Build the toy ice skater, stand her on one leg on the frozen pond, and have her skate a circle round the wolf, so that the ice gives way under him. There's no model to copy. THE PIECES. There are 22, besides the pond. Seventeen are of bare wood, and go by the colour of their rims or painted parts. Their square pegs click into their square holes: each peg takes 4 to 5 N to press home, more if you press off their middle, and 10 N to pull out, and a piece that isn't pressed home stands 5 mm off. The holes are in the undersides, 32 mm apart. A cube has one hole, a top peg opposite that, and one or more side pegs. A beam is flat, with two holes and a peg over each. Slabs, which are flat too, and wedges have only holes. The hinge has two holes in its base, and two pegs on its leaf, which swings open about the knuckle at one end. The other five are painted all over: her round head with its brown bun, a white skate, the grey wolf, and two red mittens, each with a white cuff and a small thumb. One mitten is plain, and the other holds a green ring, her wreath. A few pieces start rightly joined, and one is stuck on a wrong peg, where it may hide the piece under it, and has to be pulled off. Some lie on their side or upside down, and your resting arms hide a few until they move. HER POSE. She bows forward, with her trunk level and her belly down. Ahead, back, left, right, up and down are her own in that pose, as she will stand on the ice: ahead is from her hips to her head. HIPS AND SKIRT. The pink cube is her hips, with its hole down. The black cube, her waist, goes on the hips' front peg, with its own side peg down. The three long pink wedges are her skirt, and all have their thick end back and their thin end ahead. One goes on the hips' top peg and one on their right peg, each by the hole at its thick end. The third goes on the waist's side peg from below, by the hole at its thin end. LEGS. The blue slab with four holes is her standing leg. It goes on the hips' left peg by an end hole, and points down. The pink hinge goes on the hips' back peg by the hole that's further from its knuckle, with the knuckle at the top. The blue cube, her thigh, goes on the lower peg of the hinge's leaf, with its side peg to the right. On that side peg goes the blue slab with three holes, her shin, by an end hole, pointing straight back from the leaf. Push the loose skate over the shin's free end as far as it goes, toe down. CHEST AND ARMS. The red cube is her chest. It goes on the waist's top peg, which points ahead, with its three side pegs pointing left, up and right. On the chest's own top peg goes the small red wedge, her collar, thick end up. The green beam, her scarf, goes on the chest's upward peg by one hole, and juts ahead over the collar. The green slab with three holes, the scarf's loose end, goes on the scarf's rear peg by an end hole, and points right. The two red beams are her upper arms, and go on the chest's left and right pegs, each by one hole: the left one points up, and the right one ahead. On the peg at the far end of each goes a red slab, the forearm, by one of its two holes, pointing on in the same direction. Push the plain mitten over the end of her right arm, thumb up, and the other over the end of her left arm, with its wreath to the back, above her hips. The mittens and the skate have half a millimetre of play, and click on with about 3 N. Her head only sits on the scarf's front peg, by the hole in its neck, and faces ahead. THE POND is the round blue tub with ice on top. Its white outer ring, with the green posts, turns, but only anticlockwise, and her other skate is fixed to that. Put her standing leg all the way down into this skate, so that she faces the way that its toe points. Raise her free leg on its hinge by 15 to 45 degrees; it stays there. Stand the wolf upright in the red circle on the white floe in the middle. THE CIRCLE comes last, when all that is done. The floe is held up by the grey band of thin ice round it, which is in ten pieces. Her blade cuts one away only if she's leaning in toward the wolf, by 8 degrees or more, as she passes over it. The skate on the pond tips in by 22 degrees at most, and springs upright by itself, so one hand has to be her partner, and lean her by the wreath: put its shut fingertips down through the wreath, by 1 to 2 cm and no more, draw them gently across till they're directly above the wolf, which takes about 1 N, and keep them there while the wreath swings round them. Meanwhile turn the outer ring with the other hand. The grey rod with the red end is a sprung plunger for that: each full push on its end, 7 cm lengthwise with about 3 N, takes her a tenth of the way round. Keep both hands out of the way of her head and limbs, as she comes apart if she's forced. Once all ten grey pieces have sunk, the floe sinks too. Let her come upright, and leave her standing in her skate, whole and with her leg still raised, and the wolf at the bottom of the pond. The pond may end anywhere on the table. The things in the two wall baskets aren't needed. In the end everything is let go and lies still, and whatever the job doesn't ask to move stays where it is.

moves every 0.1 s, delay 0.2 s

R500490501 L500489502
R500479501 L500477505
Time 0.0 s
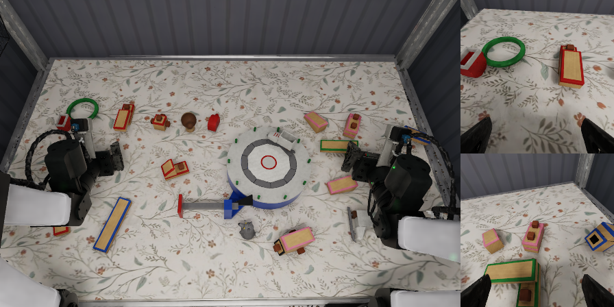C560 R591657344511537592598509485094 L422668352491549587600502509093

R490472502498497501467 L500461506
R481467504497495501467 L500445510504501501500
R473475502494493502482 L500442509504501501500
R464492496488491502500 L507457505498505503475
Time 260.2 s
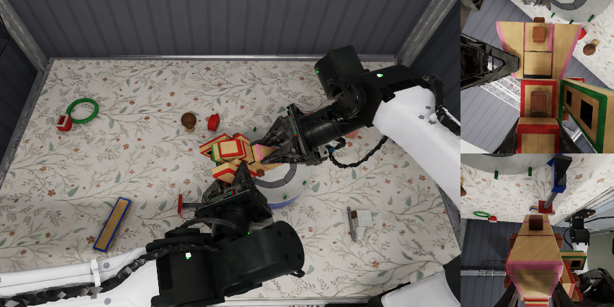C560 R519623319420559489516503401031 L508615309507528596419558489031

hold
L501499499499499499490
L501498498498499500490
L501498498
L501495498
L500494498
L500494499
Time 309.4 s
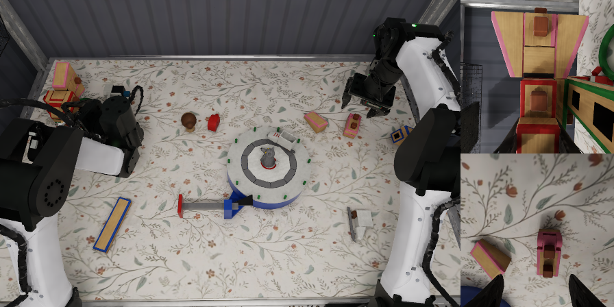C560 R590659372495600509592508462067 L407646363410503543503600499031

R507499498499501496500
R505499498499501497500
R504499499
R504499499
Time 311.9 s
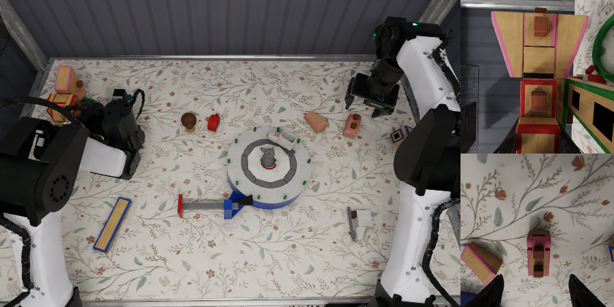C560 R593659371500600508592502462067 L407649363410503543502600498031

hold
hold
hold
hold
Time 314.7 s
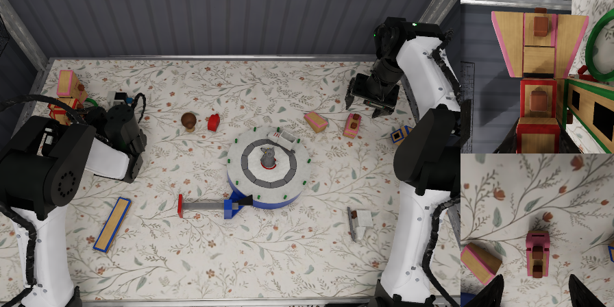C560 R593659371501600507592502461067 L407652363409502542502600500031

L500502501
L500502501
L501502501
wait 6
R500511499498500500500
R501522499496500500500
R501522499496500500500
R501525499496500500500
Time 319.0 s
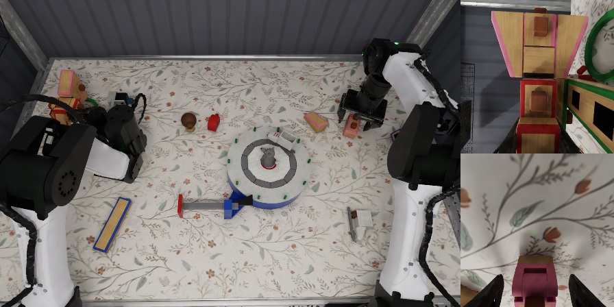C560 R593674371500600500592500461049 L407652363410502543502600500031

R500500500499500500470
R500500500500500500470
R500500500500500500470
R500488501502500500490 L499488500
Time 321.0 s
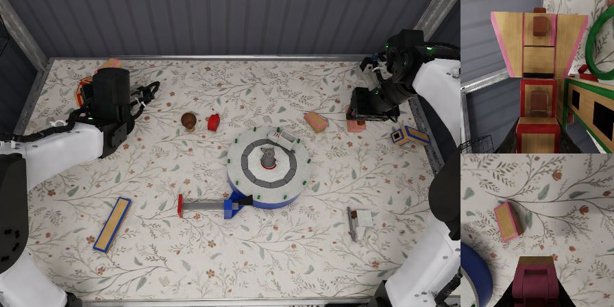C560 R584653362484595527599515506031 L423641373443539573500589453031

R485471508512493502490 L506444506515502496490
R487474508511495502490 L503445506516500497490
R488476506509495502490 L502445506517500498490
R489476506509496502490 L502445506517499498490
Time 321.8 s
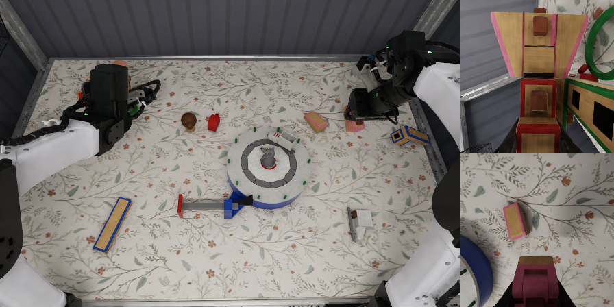C560 R582652362482594530598514512031 L424640373447543574501587450031

R490477505509497502490 L501445506517499498490
R490476505509497502490 L501445506517499498490
R491475506509497502490 L501447506517499498490
R491475506509497502490 L500456506515499499490
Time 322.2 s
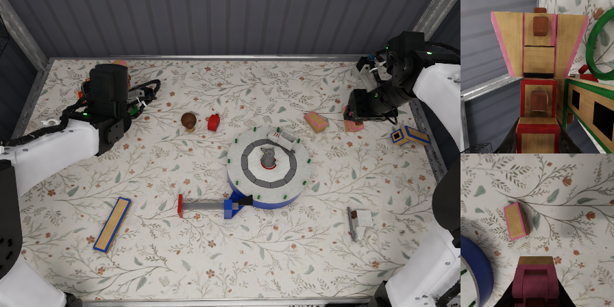C560 R582652362482594530598515512031 L425638373448541575501588452031

R490475506509497502490 L499471504511499499490
R490475505509497502490 L498485503506499500490
R491475506509497502490 L498490503505498501490
R491475506509497502490 L498490502505498501490
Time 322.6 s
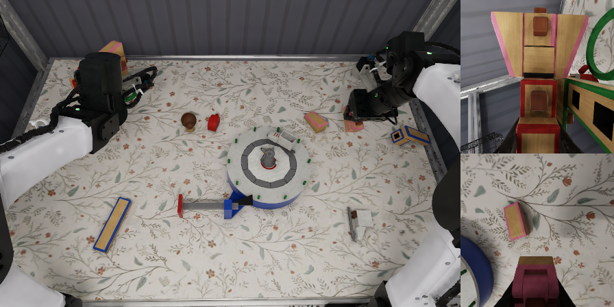C560 R582652362482594531598515512031 L425629374449536578503592460031

R490475506509497502490 L498490502505499500490
R490475506509497502490 L498489502505498500490
R490475505509497502490 L498490502505498501490
R491475506509497502490 L498490502504498501490
R490475505509497502490 L498490503505498500490
R490475505509497502490 L497490502505498500490
R490475506509497502490 L497490502504498501490
R491475506509497502490 L497490502505498501490
R491475506509497502490 L497490502505498500490
R483473505514490502490 L506486498500505498490
R475470505519484503490 L515483493495511495490
R467470509523478503490 L523480484491516491490
R461468517526476503490 L528479479489519489490
R459469524528474503490 L530484471486520487490
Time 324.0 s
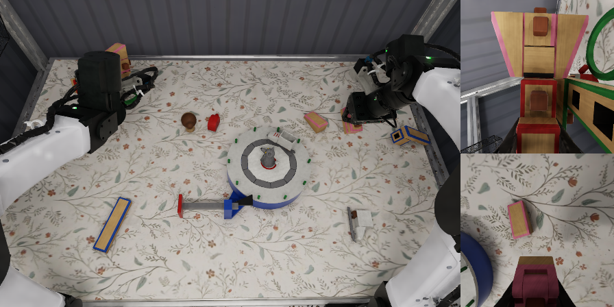C560 R579652361479592534597514522031 L428627372456541580502589455031

R458471525528474503490 L531493466483520487490
R459470524528475503490 L530500460481519487490
R460468523528476503490 L529503457481518487490
R466467519525480503490 L523505464485514489490
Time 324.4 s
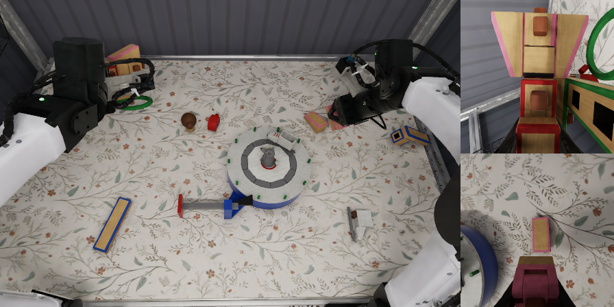C560 R570652365470586542589510544031 L436619363477555580503583444031

R467466517525482503490 L521503463486512489490
R468466515524482503490 L521501461486512489490
R468467514524482503490 L520499462486511489490
R467464513524482503490 L520496459487511488490
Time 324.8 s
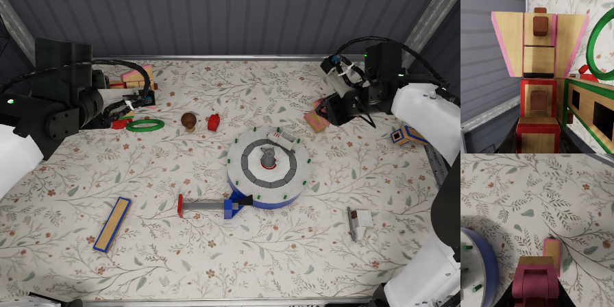C560 R563652368463580548581503558031 L441619351492568573503573432031

R467464512524482503490 L520496457487510488490
R466464510524482503490 L520499453485511488490
R465463509525482503490 L520499451485511488490
R466463508525482503490 L519500450484510488490
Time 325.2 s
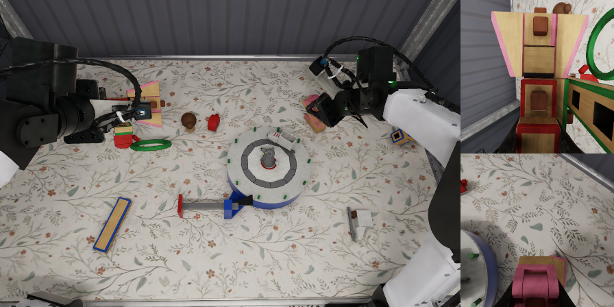C560 R557651371456574552572495569031 L446616338506575565503565424031

R466461507525482503490 L519501451484510488490
R464459506528480503490 L517501454485509489490
R460458505530478503490 L516502458486508489490
R458457502532477503490 L513504471488506492490
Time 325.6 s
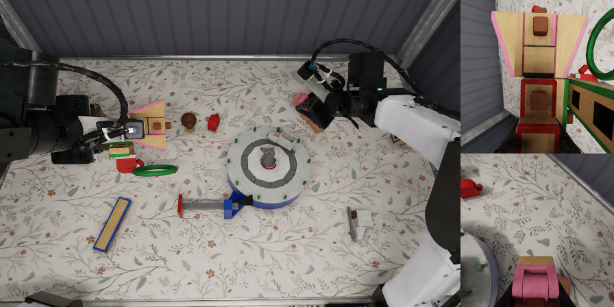C560 R550651372449567554562485577031 L449612325518581556502557418031

R456454500533476503490 L510506482491504494490
R457453498534476503490 L508507492493503496490
R458452496534476503490 L507508496495502497490
R459452494535477503490 L507507497495502497490
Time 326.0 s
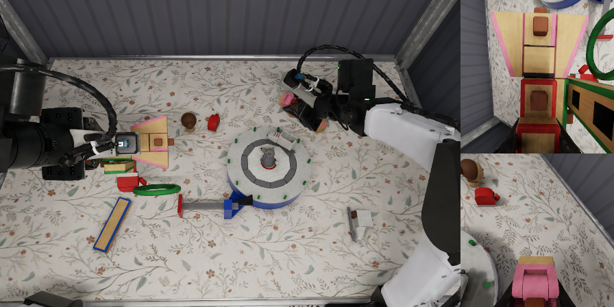C560 R540650371439558555546470583031 L451612318523583550502551414031

R459452491535477503490 L507507498496502497490
R460452488535477503490 L506506498496502497490
R461451487536478503490 L506506498496502497490
R463450484536478504490 L506506498496502497490
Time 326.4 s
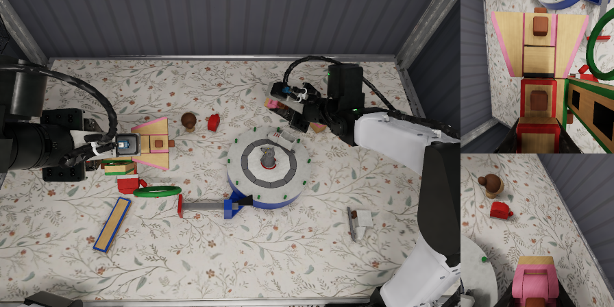C560 R531647369430547553530452582031 L451612318523583550503551414031

R464451482536478504490 L506506498496502497490
R465451479536478504490 L506506498496503498490
R466451477537479505490 L506506498496503498490
R467452474537479505490 L505506499496502498490
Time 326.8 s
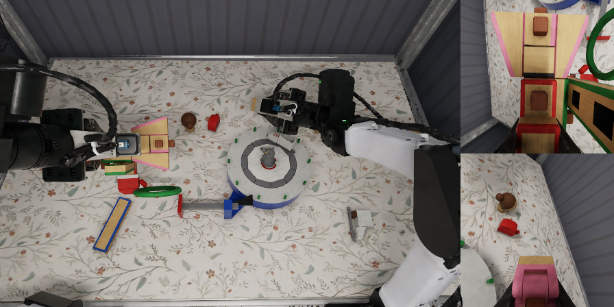C560 R522644365421536549515433573031 L451612318524583550503551414031

R468452473537479505490 L505506499497502498490
R470452471537480505490 L504506500497502498490
R471453469537480505490 L504505500497502498490
R473456466536481506490 L504506500497502499490
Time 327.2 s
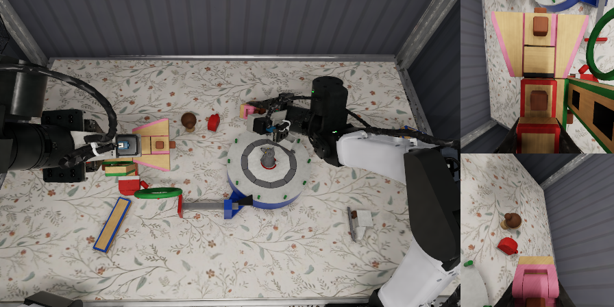C560 R514640359413525542504418557031 L452612317525584549503550413031

R474456465537481506490 L504506500497502499490
R477457463537482506490 L504506500497502499490
R478458462537482507490 L503506500497501499490
R480459460537482507490 L503506500497501499490
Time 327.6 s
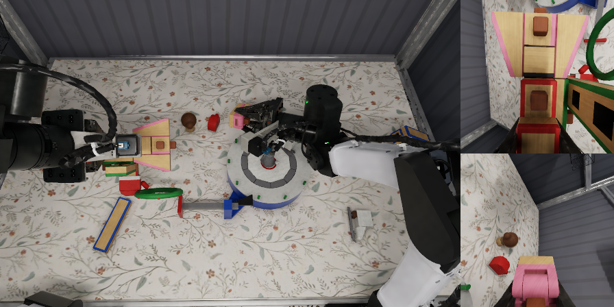C560 R507637351407515533497406535031 L452612317525584549503550413031

R481459459537482507490 L503506500497501499490
R483461458537483508490 L503506500497501499490
R485463457537484508490 L503506500497501499490
R487464455537484509490 L503506500497501499490
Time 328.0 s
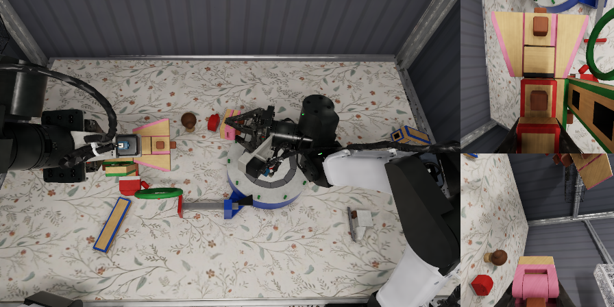C560 R502634342402507521496401511031 L452612317525584549503550413031

R488465455537484509490 L503505500497501499490
R489467454537485509490 L502505500
R490468453537485510490 L501503500
R486470458533487509490
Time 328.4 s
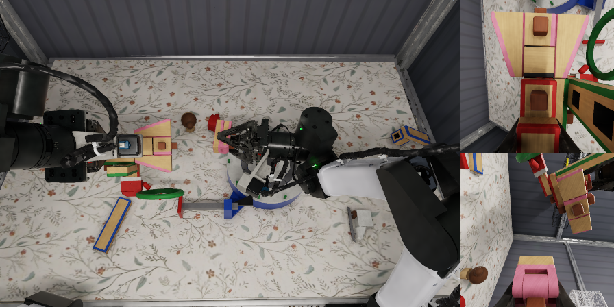C560 R498631331400499508500401484031 L452613317526584547502548413031

R484471464529489509490
R483473471524492508490
R486476477520494507490
R487478484515496506490
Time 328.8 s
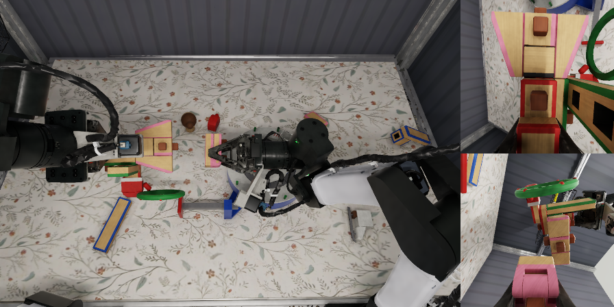C560 R493629321400495496506407464031 L453613317526584547502548412031

R489479489512497506490
R489479492510498506490
R488478495509499505490
R487479496508500505490
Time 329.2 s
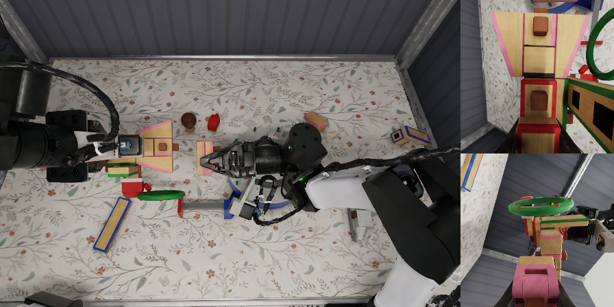C560 R490628318400494492509409458031 L453613317526585546502548412031

R487481497507501505490
R489483498506501504490
R492484499506501504490
R494484501505501504490
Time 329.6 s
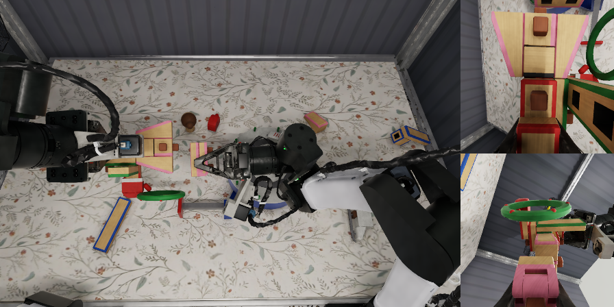C560 R488627317401493491510411456031 L453613317526585546502548412031

R495484500505500504490
R495485500505500504490
R495485499505500504490
R496485499505500504490
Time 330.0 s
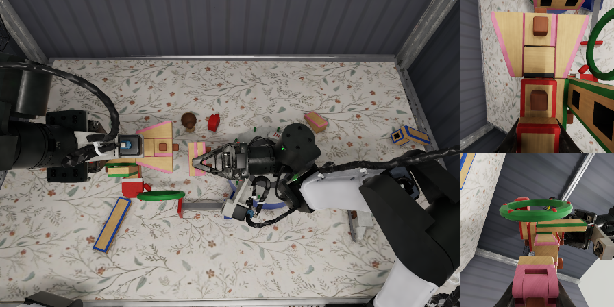C560 R487626317401493492510411455031 L453613317526585546502548412031

R496485499505500504490
R496485499505500504490
R496485499505500504490
R496485499505500504490
R496485499505500504490
R496486498504500503490
R498488498504500503490
R499491499503500502490
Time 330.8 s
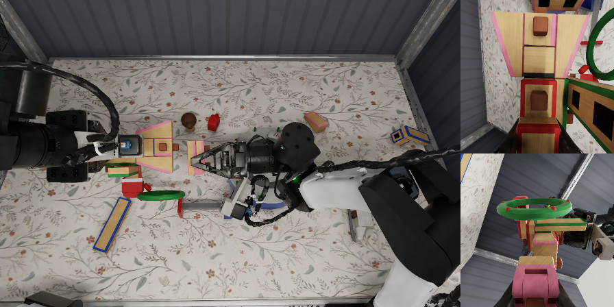C560 R486625317401492492511412454031 L453613317526585546502548412031

R500492499503500502490
R501492499503500502490
R501492499503500502490
R501492499503500502490
R501492499502500502490
R501492499503500502490
R501492499502500502490
R501493499
R501493499
R501493499
R501493499
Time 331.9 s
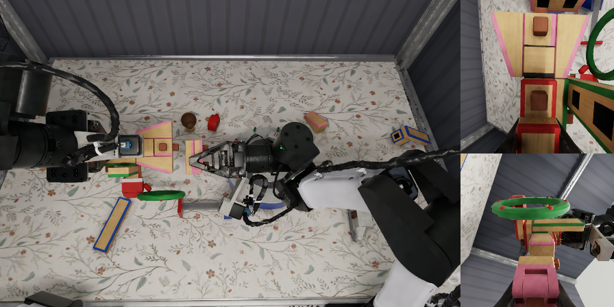C560 R486625317401492491511412453031 L453613317526585546502548412031

R500493499
R500494499
R500494499
R499494499
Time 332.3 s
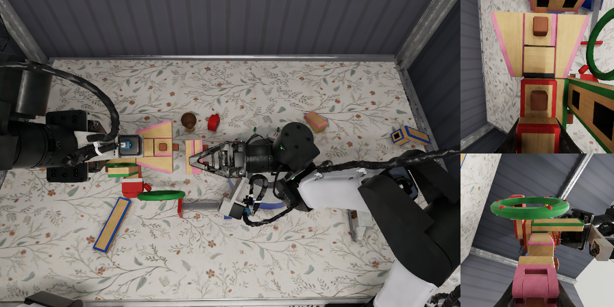C560 R486624317401491491512413453031 L453613317526585546502548412031

R498494499
R496494499
R495494499
R495495499
R495496500500501500490
R496498500
R498499500
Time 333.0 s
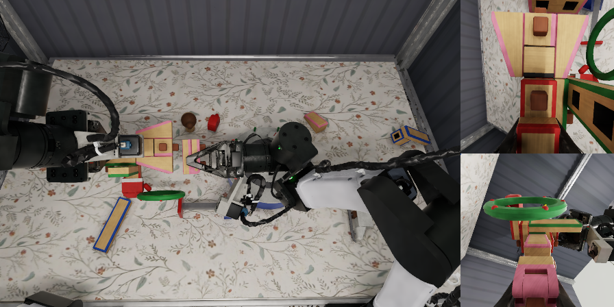C560 R485623316401490491513413452031 L453613317526585546502548412031

R499499500
hold
hold
hold
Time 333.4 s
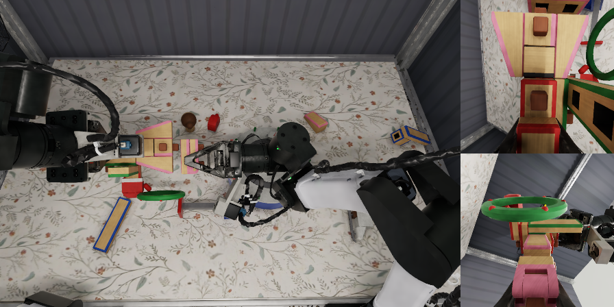C560 R484623317401490492512413452031 L453613317526585546502548412031

hold
R500498500
R500497500
R500496500
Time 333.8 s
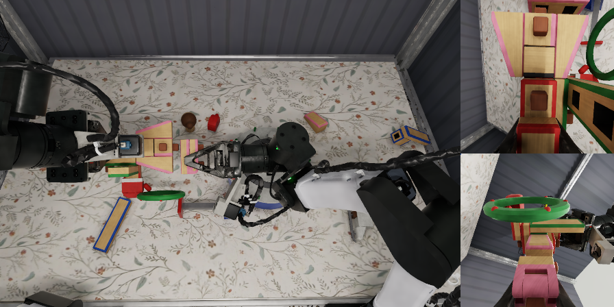C560 R484624317401491492512413453031 L453613317526585546502548412031

R500496499
R500496499
R500495499
R501495499
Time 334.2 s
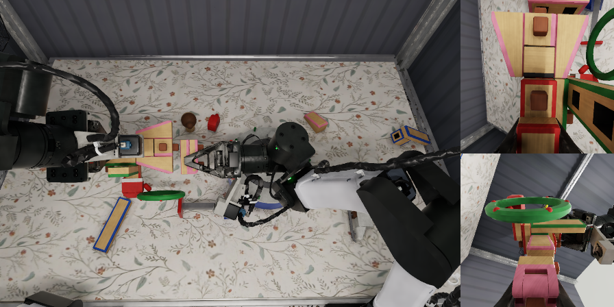C560 R484624317401491492511412453031 L453613317526585546502548412031

R501495500
R501495500
R501495500
R501495499
R501495500
R501495500
R501495500
R501495499
R501496499
R501496499
R501496499
R501496499
R501496499
R501496499
R501496500
R500497500
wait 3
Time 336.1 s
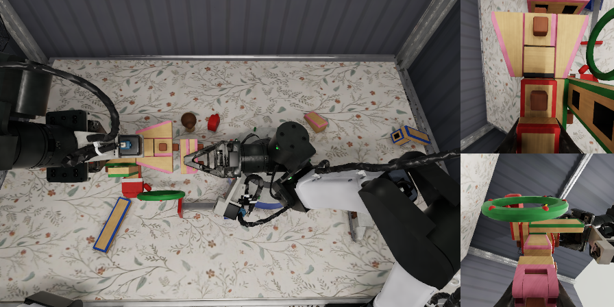C560 R484623317401491492512413452031 L453613317526585546502548412031

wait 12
R498501500
R497500499
R496500499
R495501499
R496502499
R497503500
R497503500
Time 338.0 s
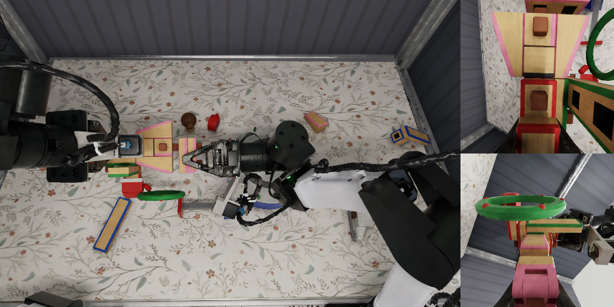C560 R483622317401490492512413452031 L453613317526585546502548412031

R497503500
R497503500
R497503500
R497503500
R497503500
R497502500
R498502499
R499502499
R499502499
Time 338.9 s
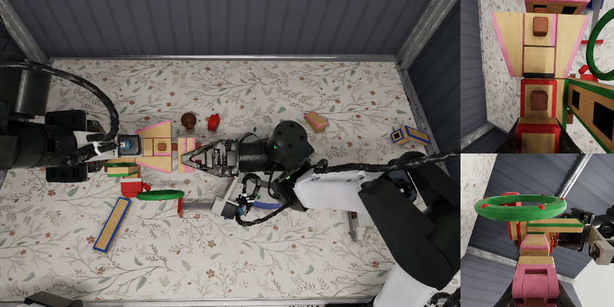C560 R483622317401491492512413452031 L452613317526585547502548412031

R499502499
R499502499
R498505498498499499490 L509497500501503496490
R496508496497498498490 L516493500502506493490
R496511497496499497490 L519491500503507491490
R496514497494499496490 L522488500504508490490
R496513493495496496490 L520486505506506490490
R496513488496494497490 L519483509508505490490
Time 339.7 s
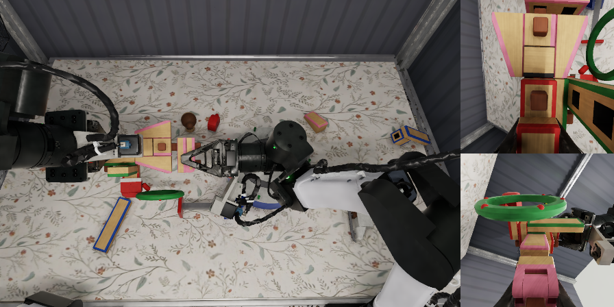C560 R483622317401491493511413453031 L452613317526585547502548412031

R496512492496496497490 L520486505506506490490
R498512499495499497490 L519489500503507491490
R499509503496501498490 L517494495501507492490
R500505506498502499490 L517499491498508493490
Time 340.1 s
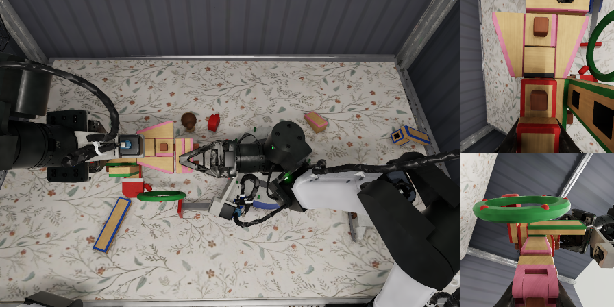C560 R482622317401491492512413452031 L453613317527584546502548412031

R499509502496500498490 L517494496501507492490
R499513499495499497490 L518489500504506492490
R499514498495499497490 L518489501504506491490
R500510498496499498490 L514492501503505494490
R500507498498499499490 L511495500502504495490
R500504498499498499490 L508497500501503496490
R501502497500498500490 L506499500501502498490
R501501497 L505499500
R500501498 L502500500501501499490
R499502499500499500490 L499501500500500500490
R499502500 L497501500500499501490
R499502500 L498501500
R499502500
R499502500
R499502500
R499502499
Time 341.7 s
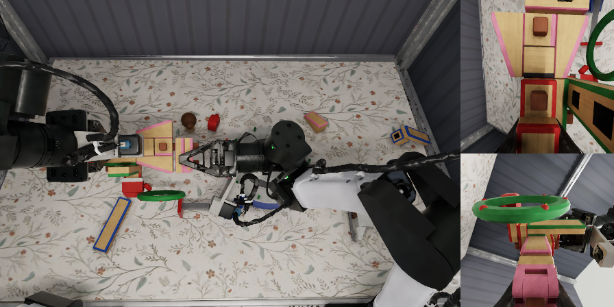C560 R482622317401491493511413453031 L453613317527584546502548412031

R499502499
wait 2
R497504495499498500490 L509496501502503496490
R495508492498496499490 L518491503504506492490
R494507488498495499490 L526488502504509488490
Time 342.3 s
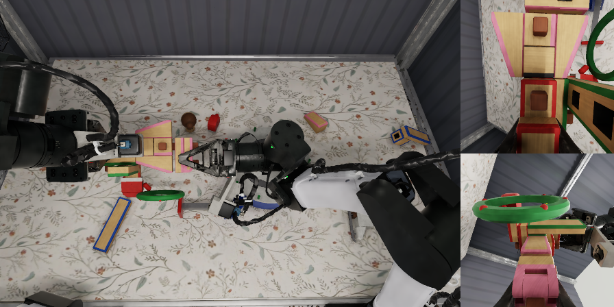C560 R481622317401491492512413453031 L452613317526584547502548412031

R493505486498494499490 L535485501504512484490
R493505486497494499490 L534486501504511485490
R493506487497494498490 L532486502504510486490
R492506487497494498490 L532486502504510486490
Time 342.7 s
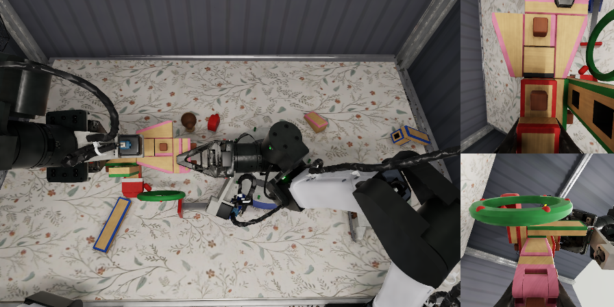C560 R481622317401490492512413452031 L453613317527584546502548412031

R492505487497494498490 L532486502504510485490
R491505487497494498490 L532486502504510485490
R491505487497494498490 L532486502504511485490
R493506491497496498490 L523489503504507489490
R495506493497497498490 L516491503504505492490
R497506495496498498490 L511492503503503495490
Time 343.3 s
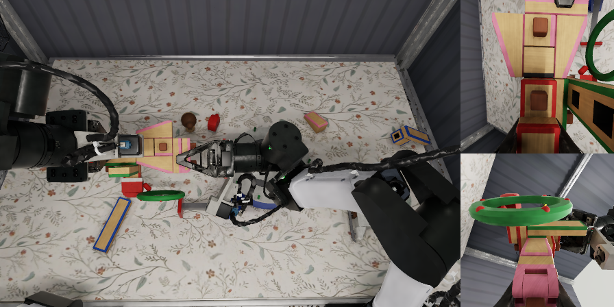C560 R480622317401490492513413452031 L453613317527584546502548412031

R498507496496498497490 L507494504503502497490
R498507496496498497490 L507494504503502496490
R499507497496499497490 L504494504503501498490
R500507498496499497490 L501495504503500499490
R501508499496500497490 L498496503503499500490
R501508501496500497490 L496497504503498501490
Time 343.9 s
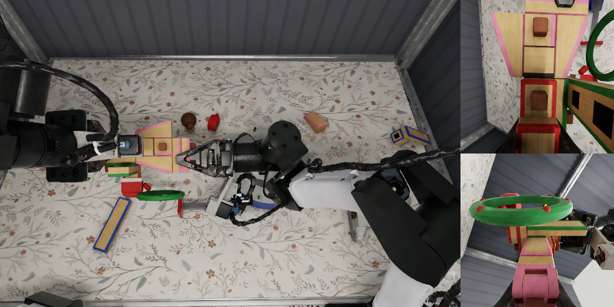C560 R480622317401490492512413452031 L452613317526584547502548412031

R502508502496501497490 L493497504503497503490
R503508502496501497490 L491498503503497504490
R503508502496501497490 L492498503503497503490
R503508502496501497490 L492498503503497503490
R503508502496501497490 L493498503503497503490
R503508502496501497490 L493498503503497503490
R503508502496501497490 L493498503503497503490
R503508502496501497490 L493497503503497503490
R503508502496501497490 L493498503503497503490
R503508502497500497490 L493498503502497503490
R503507502497500498490 L493498503502497503490
R502507501497500498490 L493497503503497503490
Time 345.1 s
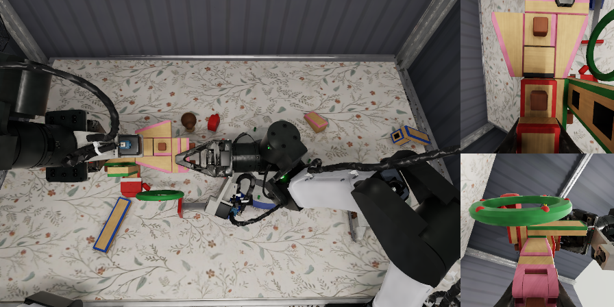C560 R480623317401490492512413452031 L452613317526585547502548412031

R502507500497500498490 L494497503503497502490
R502507500497500498490 L494497503503497502490
R502507500497500498490 L494497503503497502490
R502507500497500498490 L494497503503497502490
R502507500497500498490 L494497503503497502490
R502507500497500498490 L494497503503498502490
R502506500497500498490 L495497503502498502490
R502506500497500498490 L495497503502498502490
R502506500497500498490 L495497503502498502490
R502506500 L495497503502498501490
R502505500 L495497503502498501490
R502495499502500502490 L496503498499499502490
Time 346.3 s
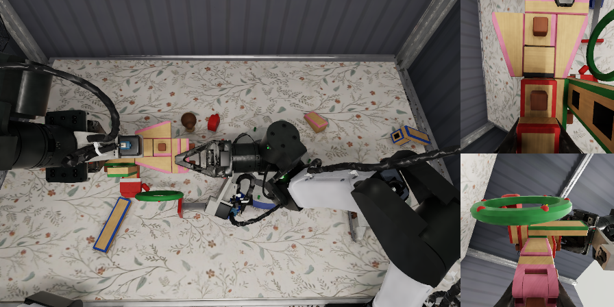C560 R480623317401491492512413453031 L452613317525585546502548412031

R502485498506500505490 L498509494496500502490
R502475497509500507490 L499514490492501502490
R501465496513501510490 L500519485489502502490
R501466496513501510490 L500519486489502502517
R501466496513501510490 L499519486490502502517
R502466498512501510490 L498519486490502502515
R502465498513501511490 L499519487490502502500
R502464498514501511490 L499519487490502502500
R502463497514501511490 L499519487490502502500
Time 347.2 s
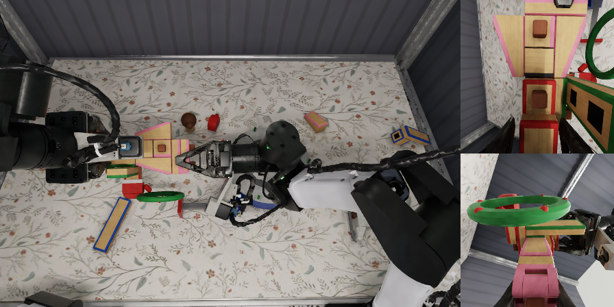C560 R480624317401492492511412454031 L452613317525585547502548412047

R502464497514501511490 L497511484490502502500
R502464497514501511490 L495503480490502502500
R502463497514501511490 L493495477490502502500
R502463497514501511490 L492487475491502502500
R505462498510501511490 L491485474491502502500
R508461499505501510490 L490488472490502502500
